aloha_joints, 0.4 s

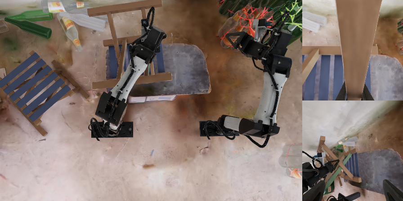R joints -11 78 96 -64 -44 22, 333 -229 369, 62 58 -53, 3 -69 -72, 92. L joints -29 92 82 -44 -13 -33, 387 108 212, 61 -8 -79, 9 -98 17, 18. Camera -112 204 1290, 20 -9 -98, -2 -100 9
[-0.500, 1.608, 1.439, -0.769, -0.222, -0.577, 0.19, -0.198, 1.361, 1.669, -1.118, -0.761, 0.386, 0.98]

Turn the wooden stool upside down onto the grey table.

[-0.502, 1.637, 1.383, -0.801, -0.292, -0.466, 0.00, -0.198, 1.361, 1.674, -1.121, -0.754, 0.386, 0.97]
